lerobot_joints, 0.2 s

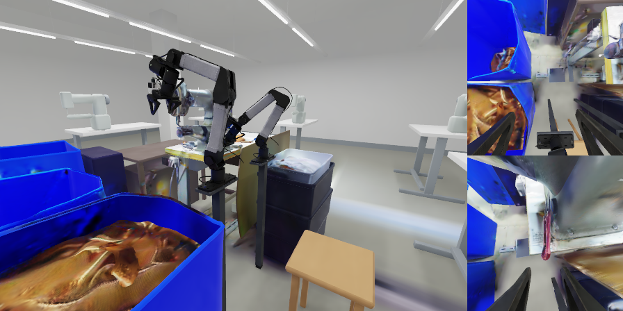R joints 23 62 24 -11 22 24, 272 -174 75, 69 -10 -72, -14 -99 1, 47. L joints 13 77 100 -83 7 11, 283 276 320, 48 0 -88, 0 -100 0, 92. Camera -524 910 369, 53 -81 -26, -84 -55 0
{"right_j1.pos": 23.4, "right_j2.pos": 62.3, "right_j3.pos": 23.5, "right_j4.pos": -11.2, "right_j5.pos": 21.9, "right_j6.pos": 23.5, "right_grip.pos": 51, "left_j1.pos": 12.5, "left_j2.pos": 77.4, "left_j3.pos": 99.8, "left_j4.pos": -83.3, "left_j5.pos": 6.7, "left_j6.pos": 11.2, "left_grip.pos": 100}

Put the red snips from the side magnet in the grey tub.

{"right_j1.pos": 21.4, "right_j2.pos": 67.7, "right_j3.pos": 24.5, "right_j4.pos": -4.6, "right_j5.pos": 22.5, "right_j6.pos": 22.2, "right_grip.pos": 50, "left_j1.pos": 12.5, "left_j2.pos": 77.4, "left_j3.pos": 99.8, "left_j4.pos": -83.3, "left_j5.pos": 6.7, "left_j6.pos": 11.2, "left_grip.pos": 100}
